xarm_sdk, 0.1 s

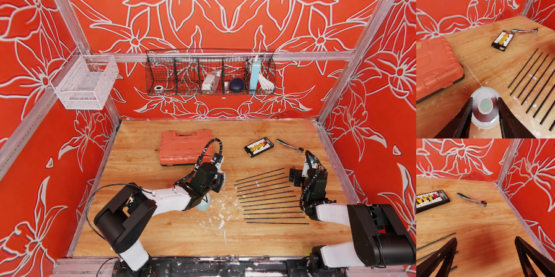R 363 -351 91, 88 -31 -37, -25 -95 20, 93. L 347 30 90, 73 -42 -55, -50 -87 0, 39. Camera -130 69 877, 65 0 -76, 0 -100 0
right.set_servo_cartesian([362.6, -351.3, 90.7, 152.0, -65.3, 10.9])
right.set_gripper_position(850)
left.set_servo_cartesian([347.0, 29.7, 89.6, 180.0, -56.7, -29.8])
left.set_gripper_position(362)

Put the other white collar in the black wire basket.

right.set_servo_cartesian([362.6, -351.3, 90.8, 152.1, -65.3, 10.9])
left.set_servo_cartesian([345.2, 31.0, 110.1, 180.5, -56.2, -30.2])
left.set_gripper_position(308)
